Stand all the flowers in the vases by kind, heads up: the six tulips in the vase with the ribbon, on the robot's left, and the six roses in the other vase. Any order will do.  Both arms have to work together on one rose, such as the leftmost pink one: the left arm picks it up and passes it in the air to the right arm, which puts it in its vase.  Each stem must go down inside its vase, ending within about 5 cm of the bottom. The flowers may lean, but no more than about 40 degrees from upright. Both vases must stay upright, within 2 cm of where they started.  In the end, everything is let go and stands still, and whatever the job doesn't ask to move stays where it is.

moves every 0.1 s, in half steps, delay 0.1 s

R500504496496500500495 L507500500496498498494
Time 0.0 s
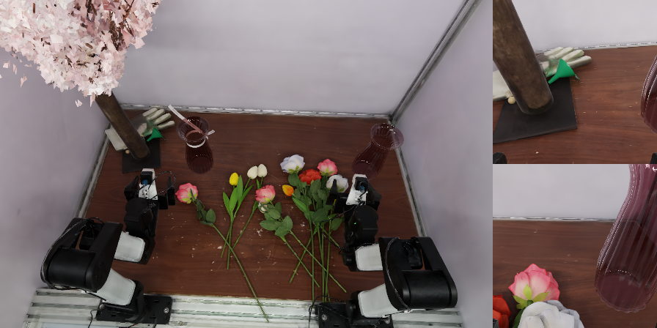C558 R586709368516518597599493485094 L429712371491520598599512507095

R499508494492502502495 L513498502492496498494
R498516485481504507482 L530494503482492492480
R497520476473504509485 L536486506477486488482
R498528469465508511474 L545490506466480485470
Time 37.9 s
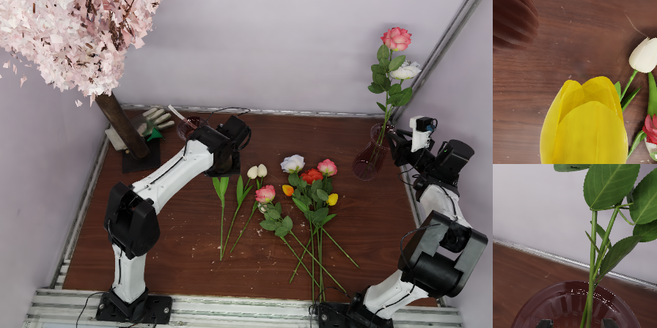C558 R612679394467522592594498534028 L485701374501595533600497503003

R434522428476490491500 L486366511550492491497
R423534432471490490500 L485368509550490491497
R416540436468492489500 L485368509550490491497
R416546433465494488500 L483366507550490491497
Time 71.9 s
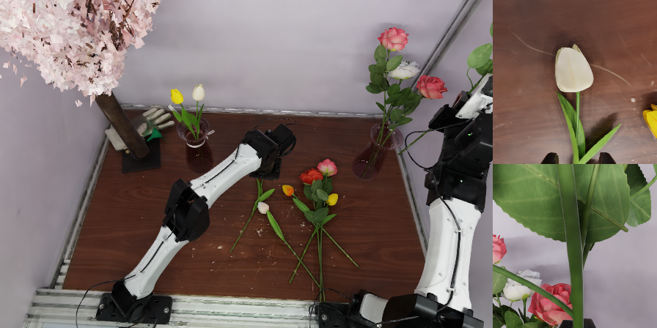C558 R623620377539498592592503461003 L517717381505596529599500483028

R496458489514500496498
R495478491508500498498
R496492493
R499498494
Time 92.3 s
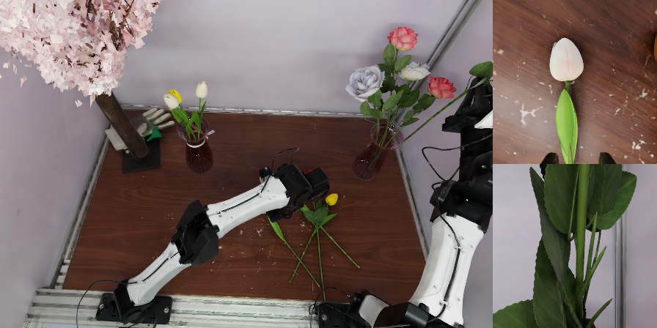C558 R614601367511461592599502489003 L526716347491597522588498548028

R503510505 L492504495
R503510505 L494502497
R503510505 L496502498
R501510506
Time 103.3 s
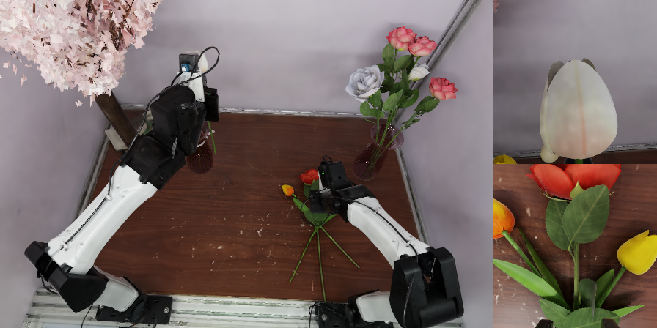C558 R562719356499591540600500502028 L477619385511509599599499489002

R499498503 L482438478516500488498
R499498503 L486454480511500491498
L493476488507500496498
hold
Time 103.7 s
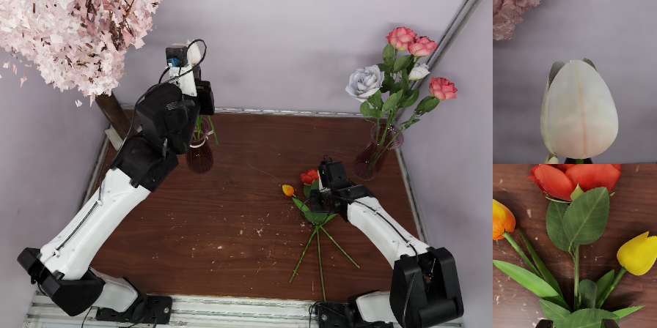C558 R562719356499591541600500502028 L474610382511499599599494489002

L505516504
L506522506493500504498
L506522506493500504498
L506522506493500504498
L506520506495500503498
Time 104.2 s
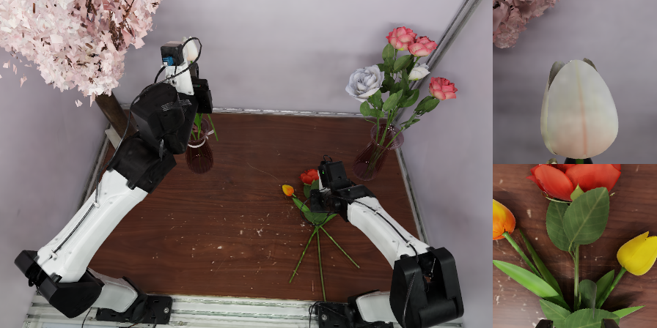C558 R562719356499591541600500502028 L474608381511498599599493489002

L506518506
L506516506
L505512504
L505508504
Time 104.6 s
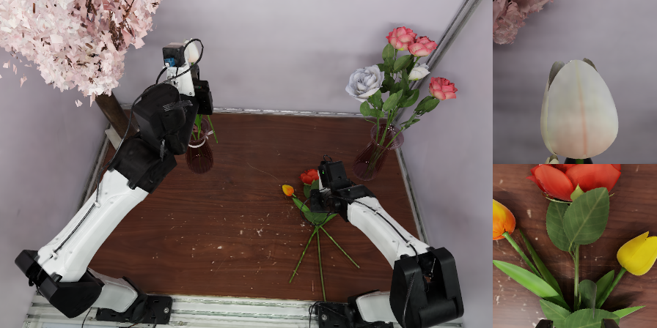C558 R562719356499591541600500502028 L474610382511499599599494489002

L504506502
L501504502
hold
hold
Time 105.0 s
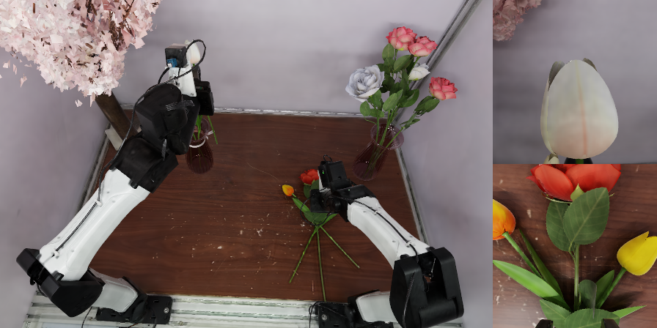C558 R562719356499591541600500502028 L474611382511500599599495489002

hold
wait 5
R499510503 L495500508502500503498
R500522504497498499500 L489502516506500506498
R500550507495498499500 L474506539512500516498
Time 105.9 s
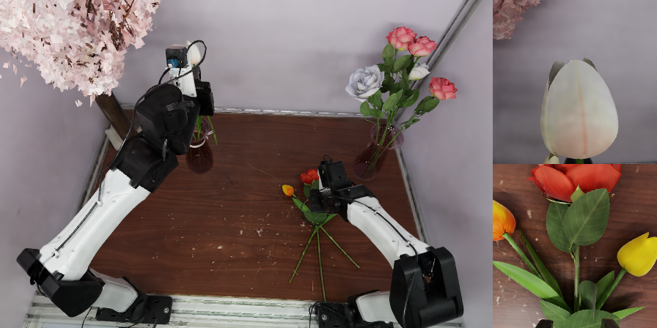C558 R562719357499591541600500502028 L474612383511501599599495489002

R500576507493496500500 L462508557519500524498
R501592509493496500500 L459512564522500526498
R501600509493494500500 L468518563524504525498
R499582514 L481534551520506518498
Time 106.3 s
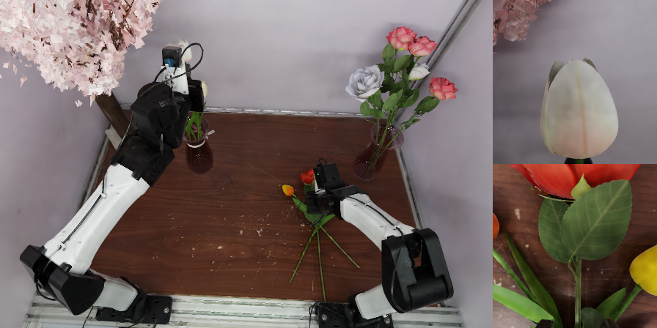C558 R562730359500593537600498503028 L467617391508497600600506492002

R499566517 L488542539519506512498
R497542511 L496548525515506505498
R499528505 L497550518512504500498
R498518497 L496530514511502498498
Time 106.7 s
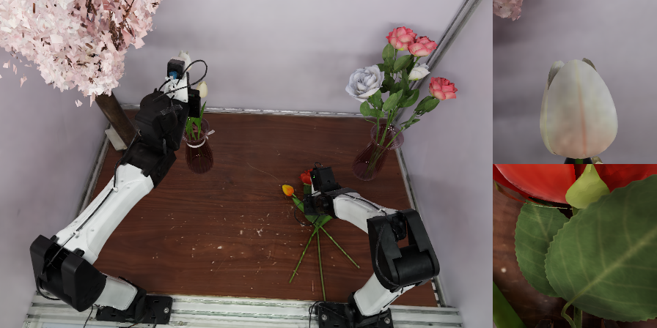C558 R562739362501593537600498503028 L464630397510496599599513491002

R499516491 L494532517508498498498
R501516486 L492538521504496495498
R501518483494498501500 L492542521501496497498
R503518482494498501500 L487554529494492497498
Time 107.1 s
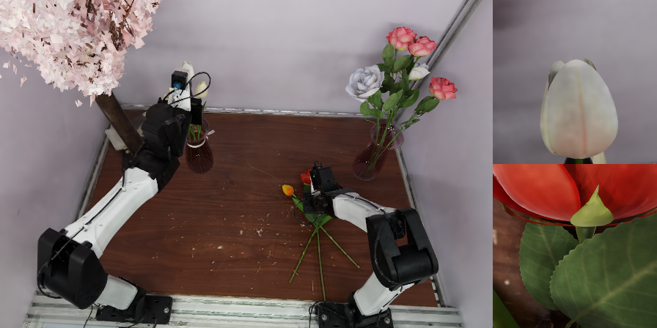C558 R561739364500592539600499504028 L464638399509496599599514491002

R503518482494498501500 L484558535490490494498
R503516482494498501500 L483552534490490492498
R502510487496498500472 L479564536486486492498
R502510487496498500472 L479572536483484491498
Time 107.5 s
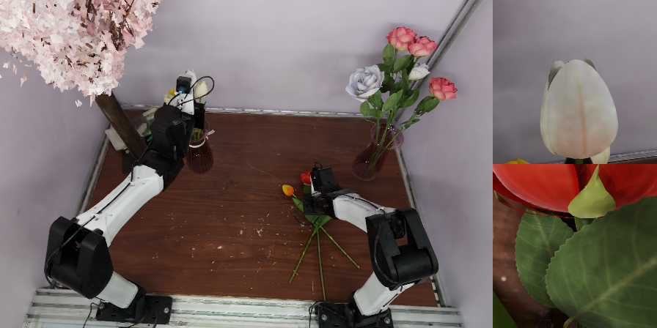C558 R561740363499592539600500504020 L464648404507503600599512493002

R504510486495500499489 L479564531484484493498
R505510488 L480572528483484494498
R505510488 L479576527481484495498
R505510488 L481564523484484496498
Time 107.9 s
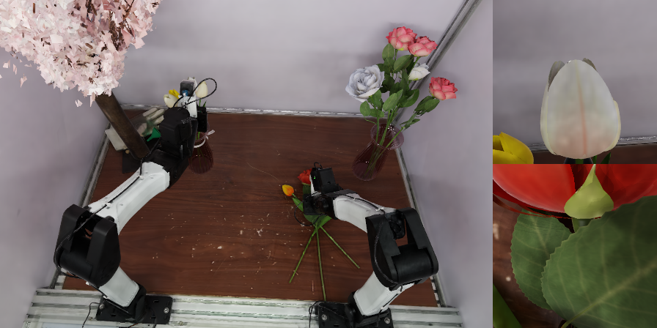C558 R561740363498592539600500505004 L463660408502512599600509497002

R504496491 L482566520484486496498
R503482494 L482562517484486496498
R504452502497500499497 L485544514489488497498
R506424510 L486532511494490497498
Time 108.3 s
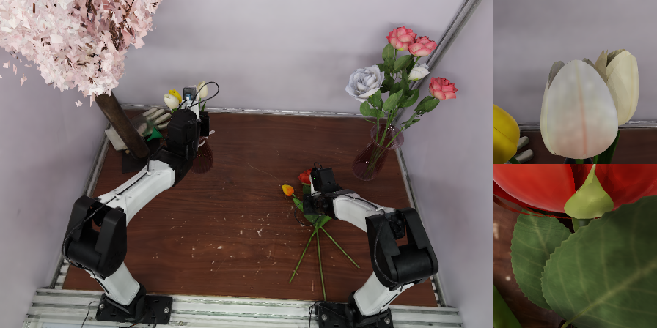C558 R561740363498593538600500505004 L463670410498521598600508501002

R504412519504500500497 L486518508496492498498
R509390523514500501497 L488508507499492498524
R513378522523498500497 L488506507500494500524
R519370524531500501497 L488506507500494500517
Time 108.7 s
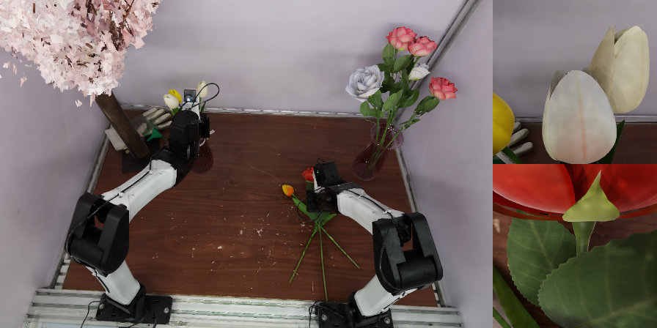C558 R563733362500594535600499503004 L462673411496523597600507502016

R526366524538498501497 L490502499
R530368524542500501497 L490500492
R535370524544500500497 L491500485
R523402519535498500497 L493494483
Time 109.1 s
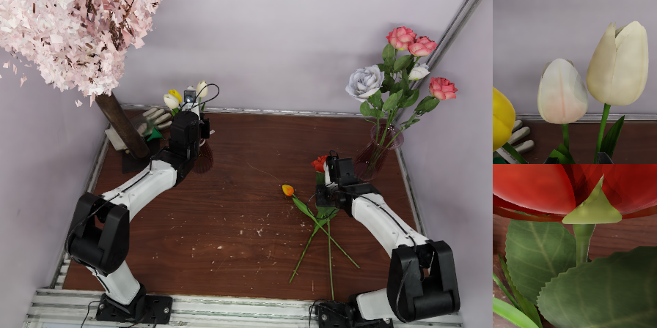C558 R568718363500588547600499502004 L462674410495524597600508503025

R524406516534498498497 L492480467503498498500
R527404514537498499497 L490464452505500497500
R534386515544500500497 L491456438507502496500
R524394516540500502497 L493456453507502496500
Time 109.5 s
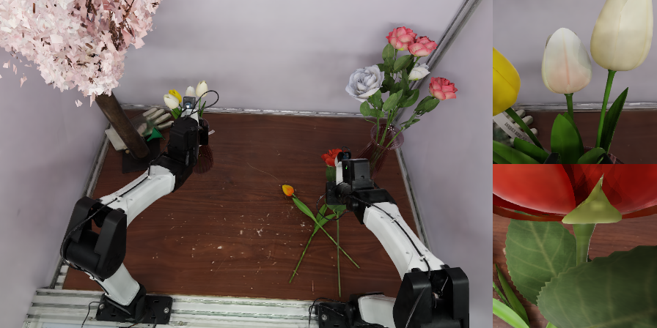C558 R574709363501582557600498501004 L461676406495526596600509502025

R519388521543498502497 L489468451504508495500
R520388523545498501497 L485480446501514497500
R529374522549498501497 L484486433499520498500
R519386521545498501497 L487478450501516497500
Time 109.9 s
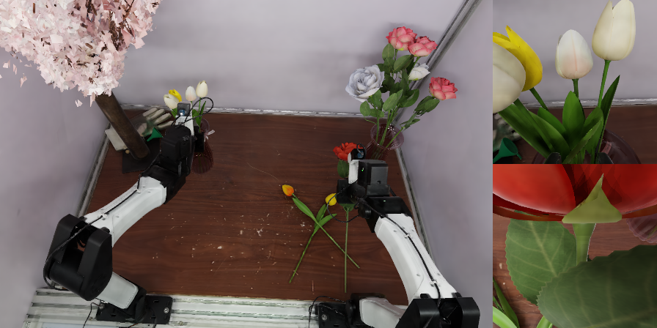C558 R579699362503575566600498499004 L459673397500525597600507498025

R519380521547496500497 L485478451501520497500
R521376520548496499497 L484486449499526498500
R529362518554496501497 L477498437497530499500
R519372517548496499497 L486490453500526500500
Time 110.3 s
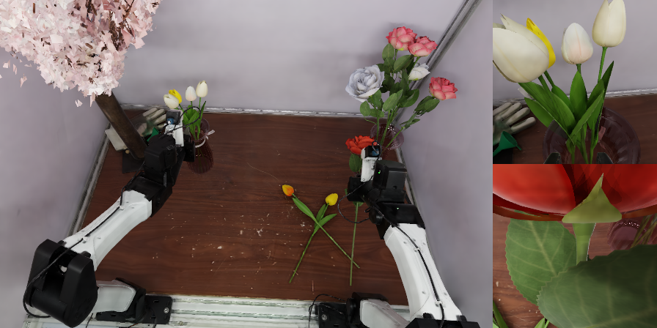C558 R585690363504566575600498497004 L456672389509525596599505490025

R517368518550494498497 L494488450500528500500
R519362517552494497497 L495492445500532500500
R525346515556496497497 L488498433497534499500
R515358514552496497497 L493494449498526501500
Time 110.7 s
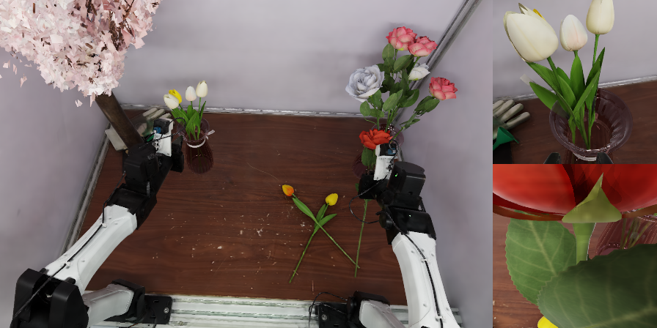C558 R590682363504556582600500495004 L452671381520525595598503478025

R502372515546494496497 L505492469500522500500
R506364515548494495497 L506500459498524501500
R519346512554496493497 L493504441496526500500
R518352510551496493497 L494496447498520501500
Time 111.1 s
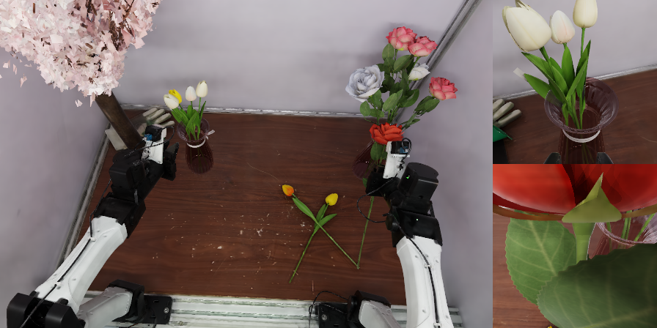C558 R593675364504548587600501495004 L450671374530526592595502469025

R517338509556496492497 L498488441500524500500
R504356507549494492497 L505498457498522501500
R511346507553496492497 L496506442496524500500
R517334509558496491497 L498502427497528499500
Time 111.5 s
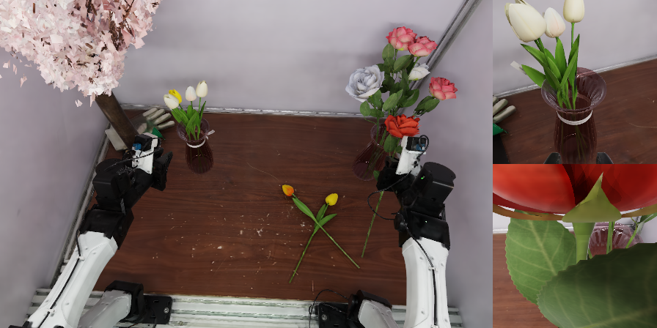C558 R598667365505538592600502494004 L448669367537526589592501461025

R513348506553496492497 L501500439498524501500
R514340508556496492497 L504498432498526501500
R514338512556496492497 L506504431496530500500
R511354510550496494497 L502506445496522500500
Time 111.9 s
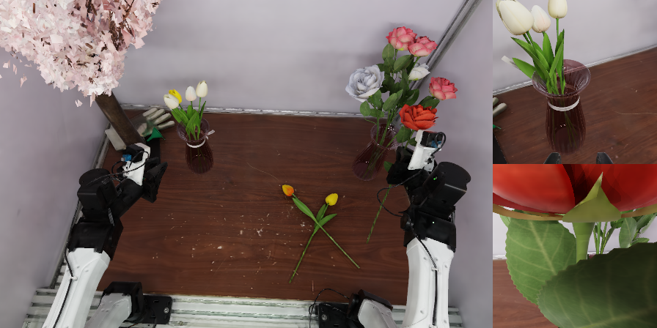C558 R602657366506525597600502493004 L446668358545525586589501453025

R514346508553498492497 L508504439497526499500
R514342508556498492497 L511508436496528500500
R509354504550498491497 L506508448496522500500
R511346503552498490497 L510504454497520499500
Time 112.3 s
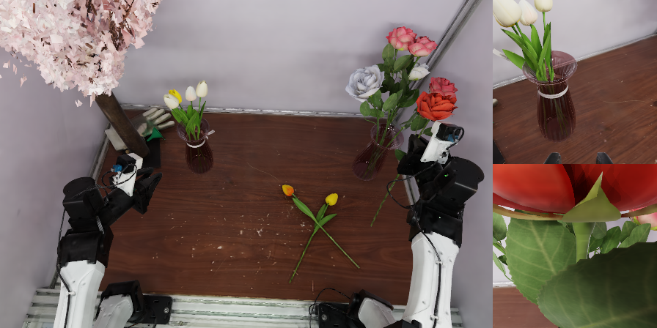C558 R607648369508512599600504492004 L444668350551526582585500447025

R514338501557498490497 L514502461499520498500
R510350497549498489497 L509498472499514498500
R511346496552498490497 L507496473500512500500
R510340494555498491497 L507494477500510500500
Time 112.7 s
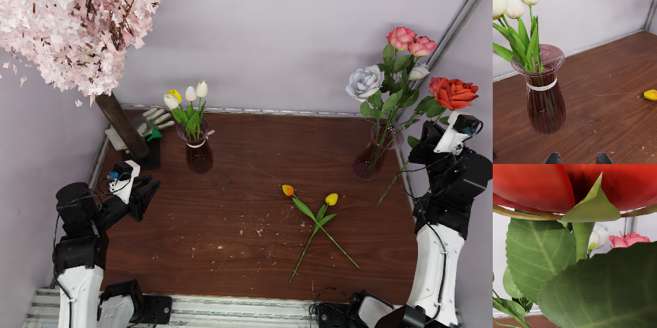C558 R612639372509500600599505491004 L444670346556527578582499442025

R504354491549498489497 L506490483503508501500
R508348490551498488497 L506488487504508500500
R507344489554498489497 L506486490504506500500
R505356485549498489497 L505486492504504500500
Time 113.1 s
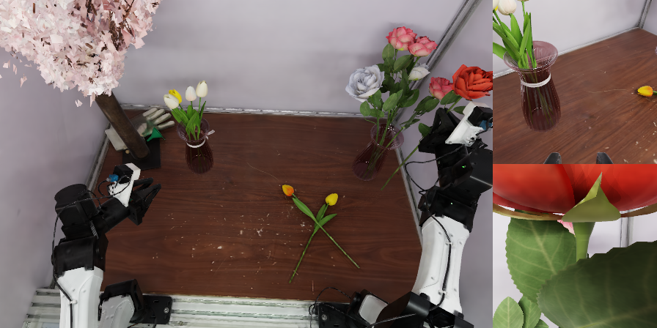C558 R616631375510489599599506490004 L445670344558528577580498440025

R500360481547498489497 L505486492504504500500
R498366478545498490497 L503488494
R499364479545500490497 L502488496
R498374478542500489497 L501490497
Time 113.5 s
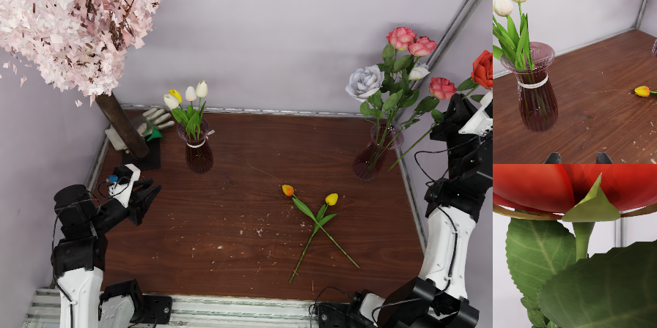C558 R620621377511475596599507490004 L445670344559527576579498439025

R493386476538498489497 L500492500
R493392472536500490497
R491396473533500490497
R490400471532500491497
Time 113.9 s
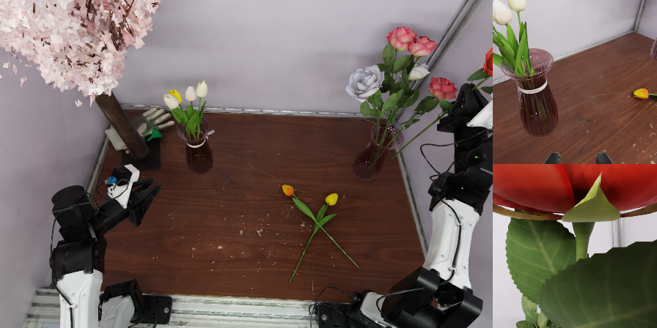C558 R622615379510468594599507491004 L446668343560525576579500438025

R493402472532500491497
R493404472530502492497
R491408473530502492497
R489414469526502494497
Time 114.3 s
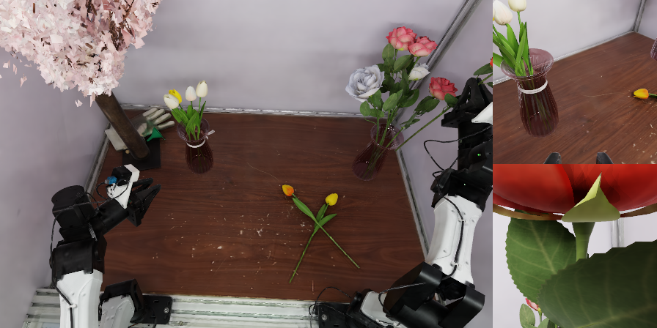C558 R623612379510464593599506492004 L445668343560525576579500439025

R488418468525502492497
R485418467525502492497
R485418467525502492497
R485418467525502492497
R485420467525502492497
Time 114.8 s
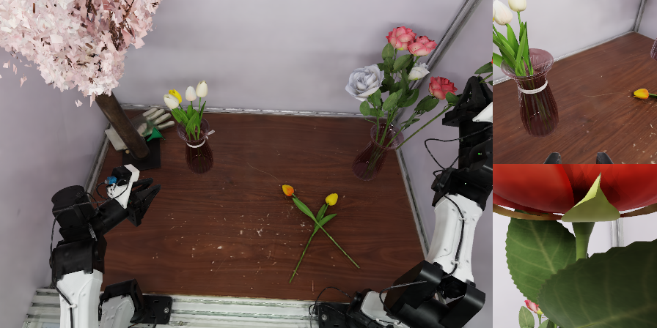C558 R624611379510463592599506492004 L445668343560525576579500439025

R484428470524500493497
R488450477516500495497
R493478488506500499497
R497496495
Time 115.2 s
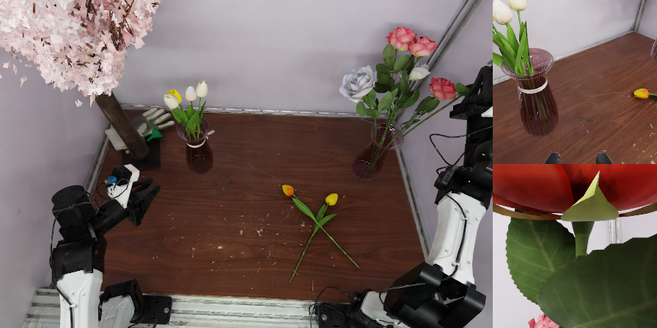C558 R622602376509453588600504492004 L445668343560525576579500439025

R498502497
R498502497
R496502498
R498506501
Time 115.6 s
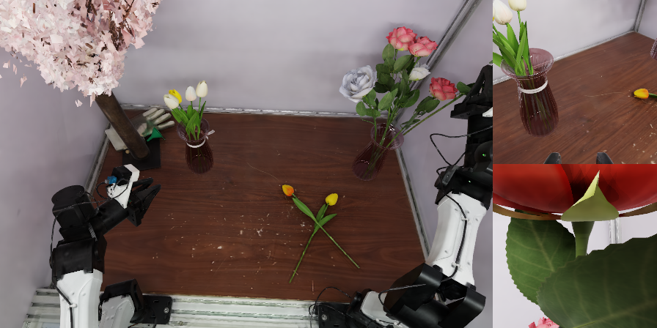C558 R622601375509452587600504491004 L445668343560525576579500439025

R502508503
R503510505
R503510505
R500506504
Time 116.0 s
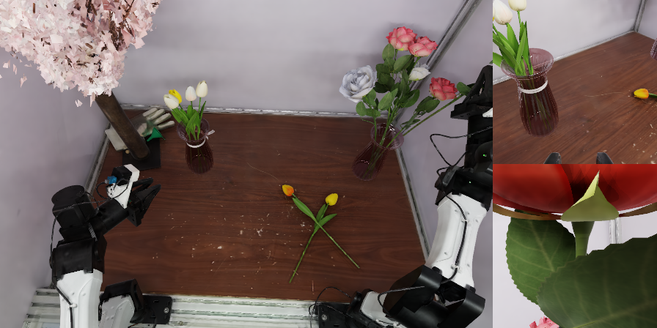C558 R622601375510452587600504491004 L445668343560525576579500439025

R501504502
R501504502
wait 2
R500506512499500503497
R498510520501502506497
R499526531502504511497
